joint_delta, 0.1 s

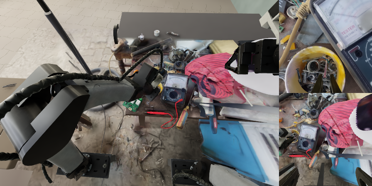R joints -12 77 98 -82 -6 -12, 279 -274 323, 49 0 -87, 1 -100 1, 93. L joints -37 110 59 -2 7 8, 353 -58 37, 41 -45 -79, -74 -68 0, 14. Camera 61 -4 564, 45 5 -89, 6 -100 -2

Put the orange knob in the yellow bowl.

L520464577375508522499
